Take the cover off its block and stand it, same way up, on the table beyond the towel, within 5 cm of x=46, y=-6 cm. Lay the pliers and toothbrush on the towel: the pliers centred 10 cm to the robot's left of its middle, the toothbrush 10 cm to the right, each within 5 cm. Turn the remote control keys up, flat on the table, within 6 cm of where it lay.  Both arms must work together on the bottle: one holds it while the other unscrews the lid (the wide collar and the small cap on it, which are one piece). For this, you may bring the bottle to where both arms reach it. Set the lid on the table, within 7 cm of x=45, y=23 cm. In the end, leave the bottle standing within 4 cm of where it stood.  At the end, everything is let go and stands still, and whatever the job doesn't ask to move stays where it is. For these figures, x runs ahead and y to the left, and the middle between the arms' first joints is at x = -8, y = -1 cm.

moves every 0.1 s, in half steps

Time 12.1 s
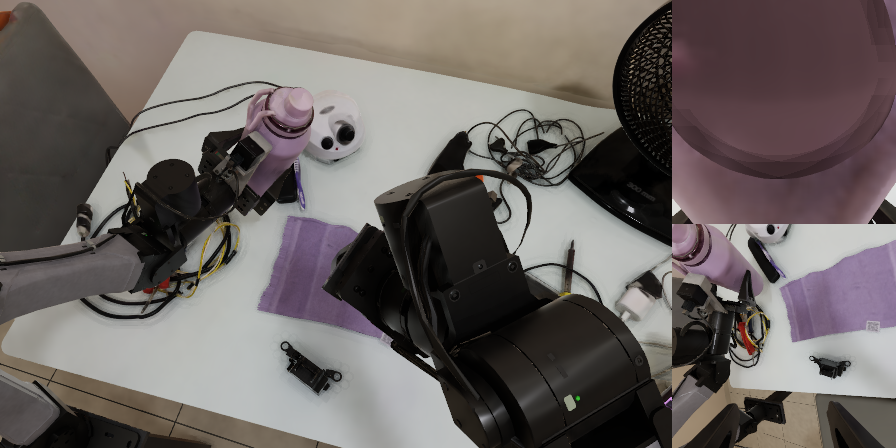C562 R510612294469579552575555462064 L477650360561513578568541439089

R498474517511506504500 L575386374559534499490
R498476517511504502500 L569388373555534489490
R497478515511504502500 L564390370549536480490
R497480515511504502500 L562390370545536473490
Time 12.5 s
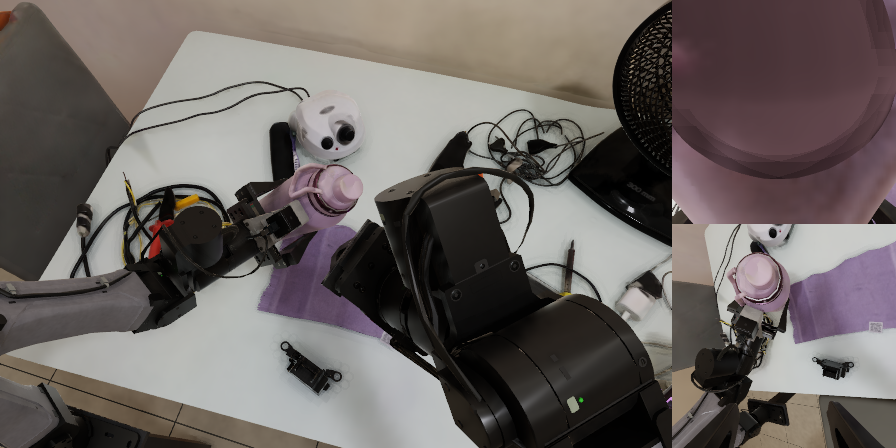C562 R510611295469578554573556462064 L490659339575522563547550427089

R499484513508502500500 L553390385540532468490
R500488508506502501500 L547388401536528463490
R499492506 L533384431534520459490
L522388452529514458490
